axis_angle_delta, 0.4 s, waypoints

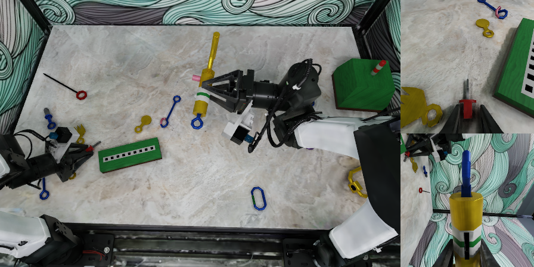R 322 -20 232, 8 99 7, -16 -6 99, 28. L 257 328 13, 57 -59 -56, -72 -70 1, 24. Camera -2 -18 698, 42 3 -91, 2 -100 -2

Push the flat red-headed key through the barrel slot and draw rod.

right position: 0.0 0.0 0.0; rotation: -0.42 -0.45 0.79 0.1; gripper: 0.0
left position: -0.1 0.1 -0.2; rotation: 0.83 0.40 0.40 0.8; gripper: 0.0
